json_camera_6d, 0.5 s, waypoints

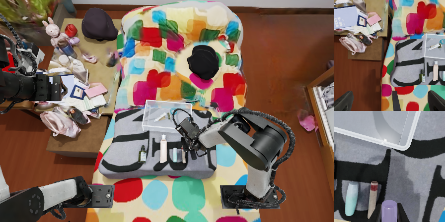R 114 155 902, -3 20 98, 98 -16 7, 19. L -352 -61 556, 0 -3 100, 100 0 0, 94. Camera 964, 1 -45 -89
{"right": {"position": [0.114, 0.155, 0.902], "rotation": [-0.172, -0.966, 0.194, 0.984, -0.162, 0.068], "gripper": 0.019}, "left": {"position": [-0.352, -0.061, 0.556], "rotation": [-0.002, -1.000, -0.028, 1.000, -0.002, 0.001], "gripper": 0.094}}

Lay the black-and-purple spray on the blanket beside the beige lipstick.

{"right": {"position": [0.129, 0.171, 0.936], "rotation": [-0.003, -0.995, 0.104, 1.000, -0.002, 0.014], "gripper": 0.015}, "left": {"position": [-0.352, -0.061, 0.556], "rotation": [-0.001, -1.000, -0.028, 1.000, -0.001, 0.000], "gripper": 0.094}}
